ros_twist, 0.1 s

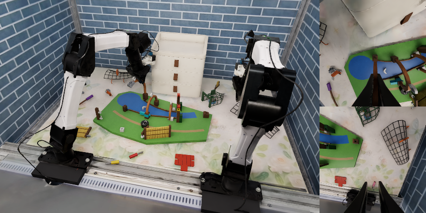R 267 -325 208, 25 6 -97, 25 -97 0, 24. L 428 116 136, 24 -12 -96, -47 -88 0, 9. Camera -467 -153 704, 77 15 -62, 20 -98 0

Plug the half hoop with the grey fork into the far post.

right_twist: {linear: {x: 0.000, y: 0.000, z: 0.000}, angular: {x: 0.00, y: 0.00, z: 0.00}}
right_gripper: {position: 0.024}
left_twist: {linear: {x: 0.001, y: 0.004, z: 0.004}, angular: {x: 0.00, y: 0.00, z: 0.00}}
left_gripper: {position: 0.000}
